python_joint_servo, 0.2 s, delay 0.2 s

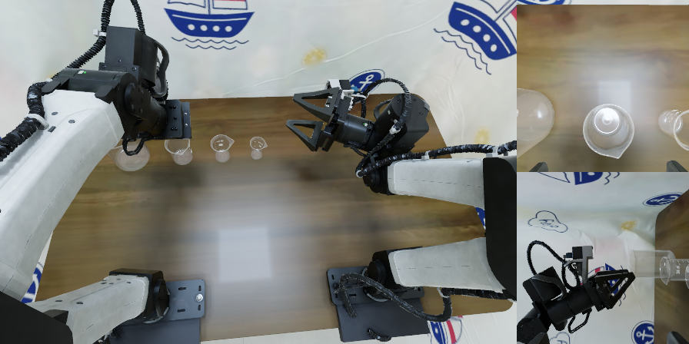R joints 2 86 24 64 -63 91, 313 -69 203, 42 91 1, 1 0 -100, 76. L joints -8 77 61 -45 -3 -8, 325 195 157, 47 0 -88, 1 -100 1, 77. Camera -7 50 607, 43 -8 -90, -8 -100 5
right.servo_j([0.036, 1.500, 0.415, 1.109, -1.102, 1.582])
right.gripper.move(0.076)
left.servo_j([-0.137, 1.347, 1.058, -0.792, -0.061, -0.132])
left.gripper.move(0.077)

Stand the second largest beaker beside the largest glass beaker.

left.servo_j([-0.143, 1.308, 1.093, -0.917, -0.061, -0.137])
